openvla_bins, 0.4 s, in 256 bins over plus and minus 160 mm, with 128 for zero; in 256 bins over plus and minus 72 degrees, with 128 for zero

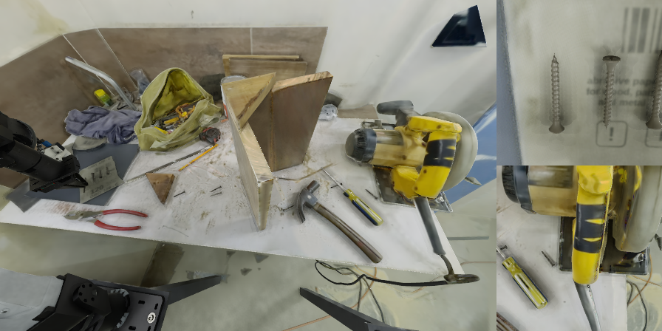R 392 -40 170, 9 9 99, 99 7 -10, 93. L -516 57 496, -1 48 88, 82 -49 28, 6. Camera 457, -6 -54 -84

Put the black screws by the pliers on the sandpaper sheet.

128 128 128 128 128 128 255 128 129 130 128 128 128 0
